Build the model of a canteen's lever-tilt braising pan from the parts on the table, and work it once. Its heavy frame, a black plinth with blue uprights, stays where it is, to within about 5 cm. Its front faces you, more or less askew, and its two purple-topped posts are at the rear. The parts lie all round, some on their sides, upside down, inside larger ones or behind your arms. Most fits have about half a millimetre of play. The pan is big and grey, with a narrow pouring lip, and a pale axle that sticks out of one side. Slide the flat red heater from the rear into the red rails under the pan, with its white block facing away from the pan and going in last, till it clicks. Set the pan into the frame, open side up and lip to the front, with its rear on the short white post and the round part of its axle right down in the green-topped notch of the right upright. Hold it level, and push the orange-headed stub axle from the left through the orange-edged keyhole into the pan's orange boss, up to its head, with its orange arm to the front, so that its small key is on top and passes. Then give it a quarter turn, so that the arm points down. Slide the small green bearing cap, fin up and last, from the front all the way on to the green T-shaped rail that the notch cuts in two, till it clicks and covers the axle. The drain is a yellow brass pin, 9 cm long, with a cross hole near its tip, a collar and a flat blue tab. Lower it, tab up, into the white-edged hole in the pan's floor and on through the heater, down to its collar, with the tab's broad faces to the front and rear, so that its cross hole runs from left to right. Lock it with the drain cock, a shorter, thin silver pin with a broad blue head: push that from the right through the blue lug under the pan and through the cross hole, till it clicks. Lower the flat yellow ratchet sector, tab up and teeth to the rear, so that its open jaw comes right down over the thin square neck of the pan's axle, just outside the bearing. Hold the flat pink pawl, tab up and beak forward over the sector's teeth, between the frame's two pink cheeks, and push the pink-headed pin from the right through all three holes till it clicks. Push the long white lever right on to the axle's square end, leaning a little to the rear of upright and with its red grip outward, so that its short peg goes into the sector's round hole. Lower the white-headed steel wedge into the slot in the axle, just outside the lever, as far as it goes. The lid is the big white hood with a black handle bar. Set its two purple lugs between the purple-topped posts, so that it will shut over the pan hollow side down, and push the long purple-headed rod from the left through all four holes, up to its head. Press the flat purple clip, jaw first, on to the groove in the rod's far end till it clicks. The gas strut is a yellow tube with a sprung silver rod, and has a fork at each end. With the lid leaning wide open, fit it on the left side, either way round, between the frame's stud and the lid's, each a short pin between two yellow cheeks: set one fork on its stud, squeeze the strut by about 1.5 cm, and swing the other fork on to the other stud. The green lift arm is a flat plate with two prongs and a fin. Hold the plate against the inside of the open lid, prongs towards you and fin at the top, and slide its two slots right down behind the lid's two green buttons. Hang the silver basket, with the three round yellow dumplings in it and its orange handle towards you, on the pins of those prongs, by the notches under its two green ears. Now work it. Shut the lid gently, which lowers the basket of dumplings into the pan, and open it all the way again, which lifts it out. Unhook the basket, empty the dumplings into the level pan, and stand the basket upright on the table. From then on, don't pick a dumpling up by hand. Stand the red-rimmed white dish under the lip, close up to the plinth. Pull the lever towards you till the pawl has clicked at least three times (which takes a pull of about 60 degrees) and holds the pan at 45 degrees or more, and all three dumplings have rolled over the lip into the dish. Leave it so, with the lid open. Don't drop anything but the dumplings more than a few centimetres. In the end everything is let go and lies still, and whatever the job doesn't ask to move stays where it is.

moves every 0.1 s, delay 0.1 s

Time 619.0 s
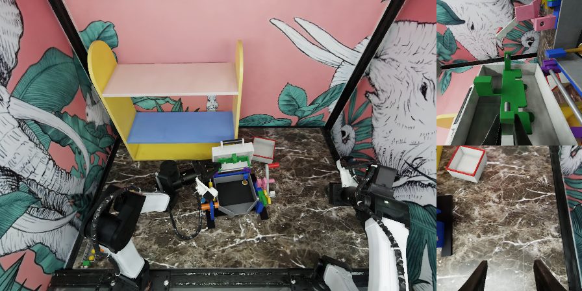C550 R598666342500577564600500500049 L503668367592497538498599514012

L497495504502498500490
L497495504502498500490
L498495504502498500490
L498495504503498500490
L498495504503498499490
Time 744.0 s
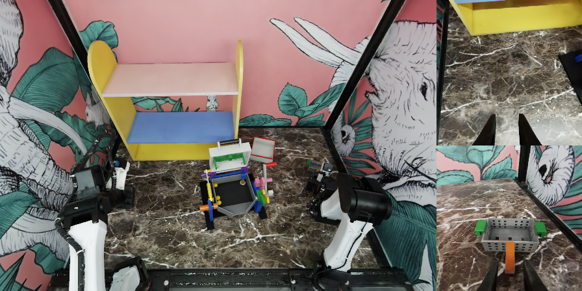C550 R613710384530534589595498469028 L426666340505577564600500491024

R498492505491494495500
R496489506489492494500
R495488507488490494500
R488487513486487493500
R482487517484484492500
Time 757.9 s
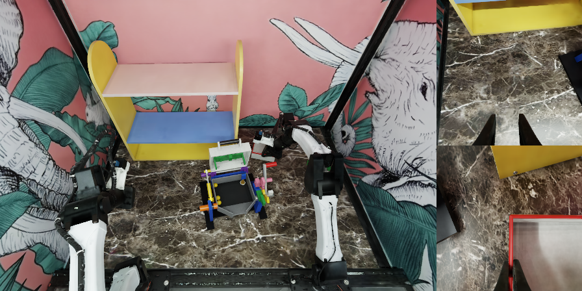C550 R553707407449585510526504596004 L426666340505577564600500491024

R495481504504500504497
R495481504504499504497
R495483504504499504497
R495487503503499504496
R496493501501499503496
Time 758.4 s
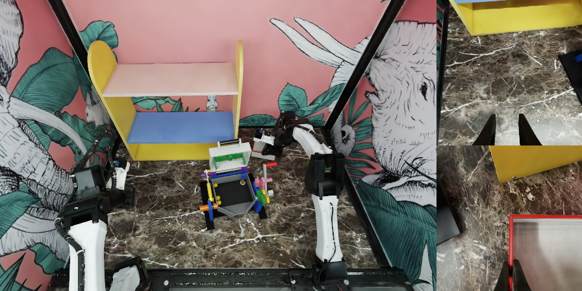C550 R552703408448584512526503596004 L426666340505577564600500491024

R497499500
R499502500
R500504499
R501505499
R500505499
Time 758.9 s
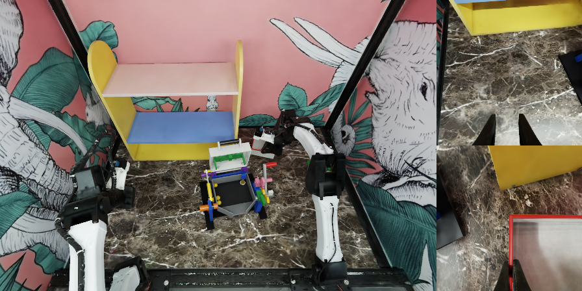C550 R552701408445583513526502597004 L426666340505577564600500491024

R500505499
R500505500
R501505500
R501504500
R501505500
R509496494498508498496
R517487487496517496496
R526477475495524495496
R534462472498528493496
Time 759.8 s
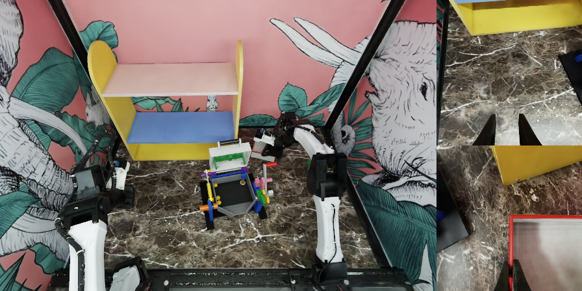C550 R553702404447584511532508594004 L426666340505577564600500491024

R535458474502529493496
R534464475502528494496
R529479478501524495496
R527490475499524495496
R528495472499524495496
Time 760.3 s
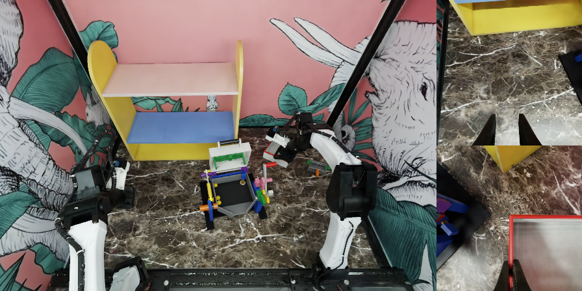C550 R563688390456587523560509579004 L426666340505577564600500491024

R527495472499523495496
R527492471501522495496
R526493471502522494496
R526498466501522494496
R521500478501517495496
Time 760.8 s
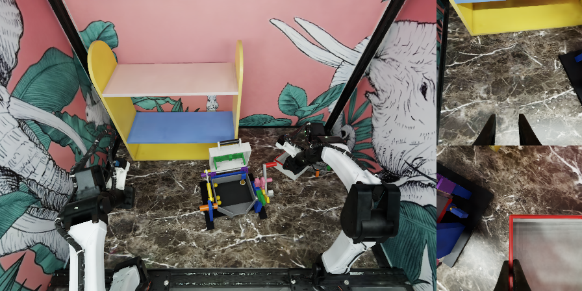C550 R569686374465589529577511562004 L426666340505577564600500491024

R517501477502513495496
R514504474503510494496
R512506462503509493496
R511503469503508493496
R508501471504505494496
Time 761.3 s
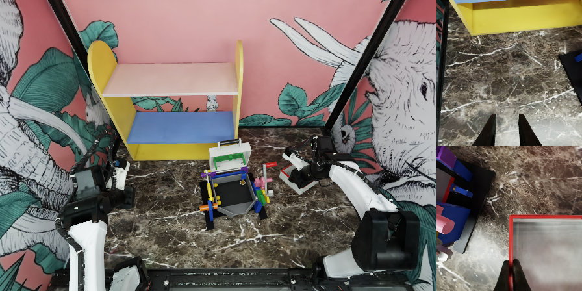C550 R572687360470590532584509554004 L426666340505577564600500491024

R506505470503503494496
R503510460501501493496
R502509467501500494496
R503511467502500493496
R504515465502499493496
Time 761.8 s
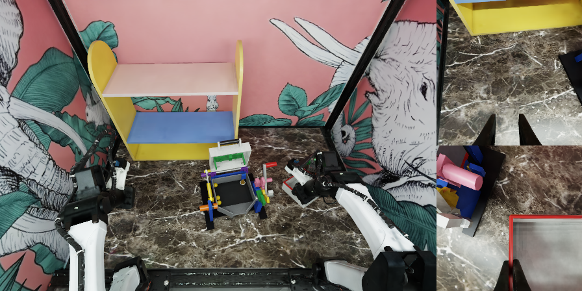C550 R572687348472589535583505555004 L426666340505577564600500491024

R504520458501498492496
R505515468501499493497
R502518471501498493496
R499523470501497493496
R496528464500496494496
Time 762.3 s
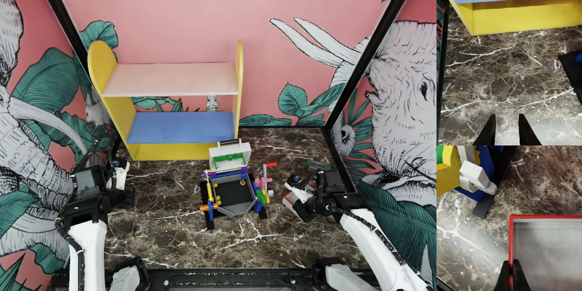C550 R570691334472589535580502559004 L426666340505577564600500491024

R500521475500499494497
R494517480499497495496
R487518481498495495496
R481520477497493496496
R481519475497491496496
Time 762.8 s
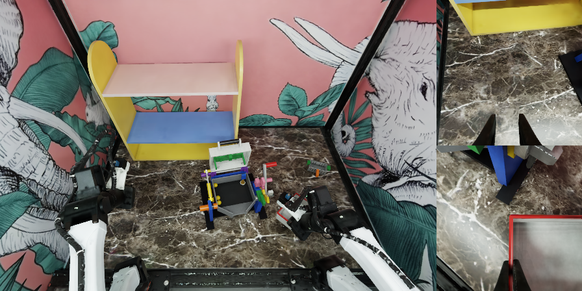C550 R563697322469590530572501570004 L426666340505577564600500491024

R481517475497490496496
R485516478498491495496
R484516478499488495496
R484514482501487496496
R488513489502490496496
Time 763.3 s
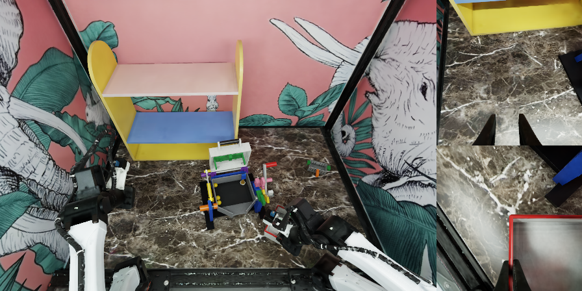C550 R552700309464592517554505584004 L426666340505577564600500491024

R488512495503491497496
R488510500504491499496
R491510502505493499496
R492509504505493499496
R491508504504493500496
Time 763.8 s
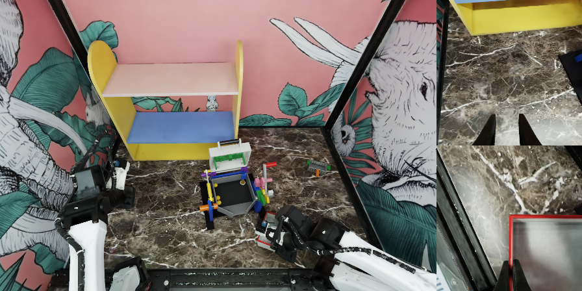C550 R547702304463592510540506591004 L426666340505577564600500491024

R490507505504492500497
R489507505504492501496
R492506505505494501496
R491505505505494501496
R491505504505493501496
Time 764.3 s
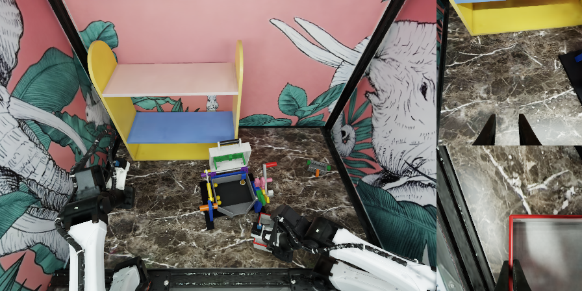C550 R544703304461592507533506594004 L426666340505577564600500491024

R491506504504493501496
R491506504504493501496
R493505505504495501496
R495505505504496500496
R497504505504498500496
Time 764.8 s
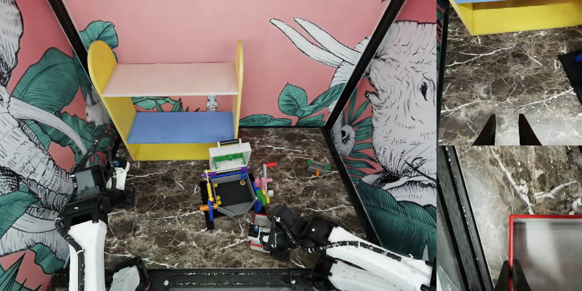C550 R541704304460591505525506597004 L426666340505577564600500491024

R498504505504498500496
R499503505504499500496
R499504505504499500496
R500504504503500499496
R501504503
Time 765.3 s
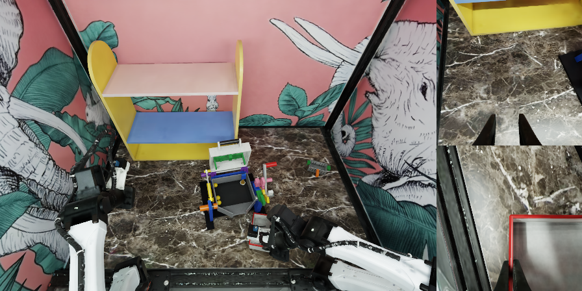C550 R540704304458591506524505597004 L426666340505577564600500491024

R502503503
R502503502
R502502501
R502501500
hold
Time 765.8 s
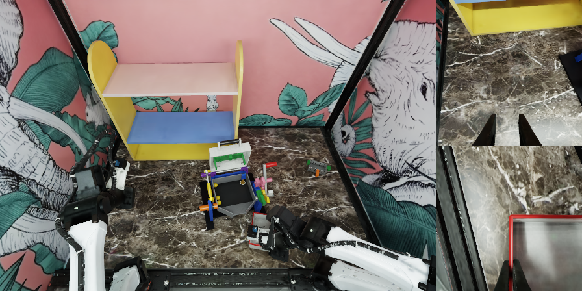C550 R541705305460591507524503597004 L426666340505577564600500491024

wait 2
R498500499500498501496
R496500499500497501496
R494501499500495501496
R492501498500494502496
R490501498500493503497
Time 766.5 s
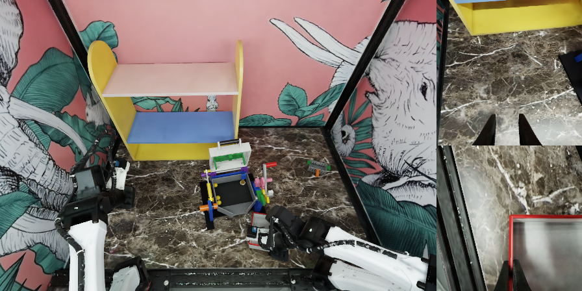C550 R540706305461592507522502598004 L426666340505577564600500491024

R489499498500493504496
R488500497500492504496
R488500497499492503496
R488500496499492503496
R488499497499492504496
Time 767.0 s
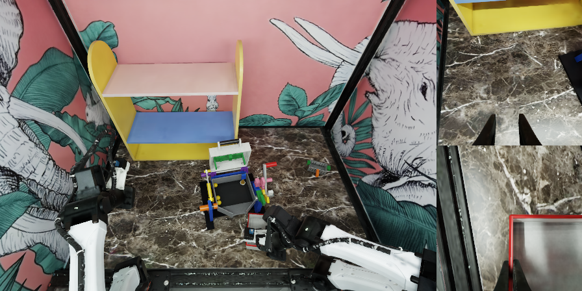C550 R538707305459591505516502599004 L426666340505577564600500491024

R487497497500492505497
R487497498500492505496
R487497497500492505496
R487498497500492505496
R486497496500492505496
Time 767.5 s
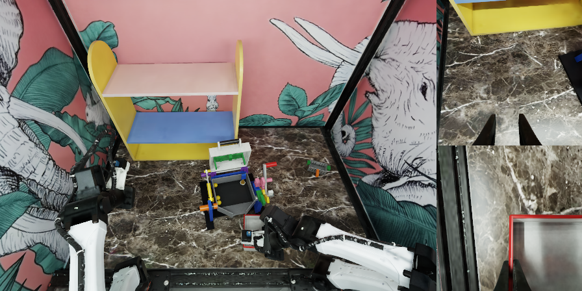C550 R536708304457590502508501600004 L426666340505577564600500491024

R486497496500492505496
R487498496499492505496
R487498497499492505496
R486498497499492505496
R486497497500491505496
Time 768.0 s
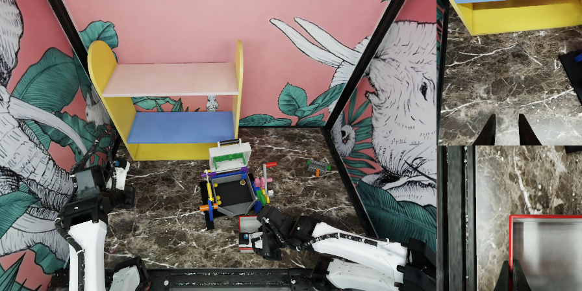C550 R533709304456590499501501600004 L426666340505577564600500491024

R485496496500491505496
R485496496500491505497
R485496496499491505497
R486496496499491505497
R486497496499491505496
